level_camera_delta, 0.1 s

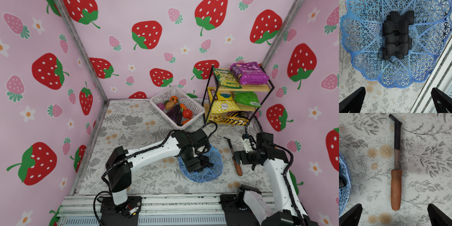R 391 768 320, -3 93 37, 100 0 7, 91. L 101 738 296, 22 97 9, 37 0 -93, 91. Camera 885, 0 77 63, 100 0 0

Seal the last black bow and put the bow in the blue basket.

R499500500500500501501 L498496499501500500501
